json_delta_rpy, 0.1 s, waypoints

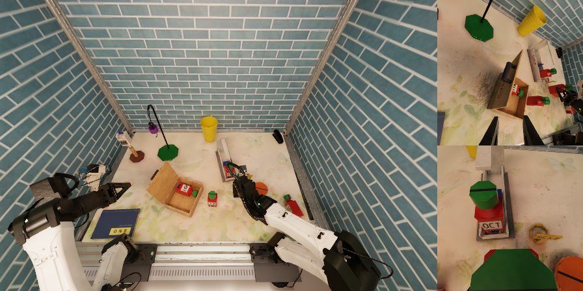R 286 -175 111, 79 7 -60, 10 -99 1, 46. L 186 284 270, 70 -42 -57, -1 -81 58, 26. Camera -58 -60 801, 64 -1 -77, -1 -100 1

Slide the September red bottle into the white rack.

{"right": {"position": {"x": 6.4, "y": 16.0, "z": 3.7}, "rotation": {"roll": 2.3, "pitch": -2.9, "yaw": 1.0}, "grip": 0.37}, "left": {"position": {"x": 0.1, "y": -0.4, "z": 0.5}, "rotation": {"roll": 0.3, "pitch": 0.0, "yaw": 0.1}, "grip": 0.27}}
